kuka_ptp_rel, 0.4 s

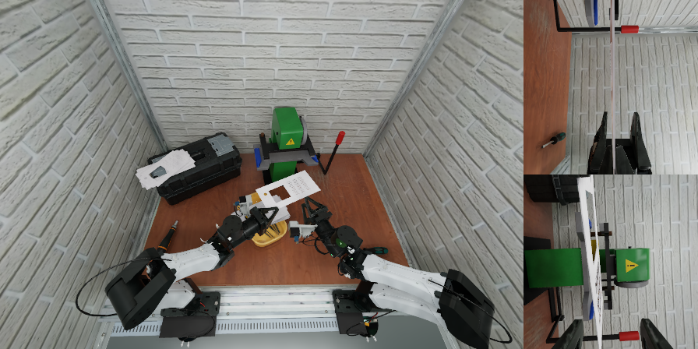R joints 47 58 16 45 22 -90, 277 -103 244, 90 42 4, -2 -4 100, 45. L joints -45 75 23 52 10 -90, 257 9 231, 57 -82 0, 1 0 100, 2. Camera -105 83 900, 62 -3 -79, -2 -100 3

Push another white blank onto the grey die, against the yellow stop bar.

R: PTP_REL {A1 -0.06, A2 0.38, A3 -0.25, A4 0.87, A5 -0.19, A6 -0.24}
R: GRIP(45.6)
L: PTP_REL {A1 -0.14, A2 0.00, A3 0.06, A4 -0.23, A5 -0.19, A6 0.02}
L: GRIP(0.0)
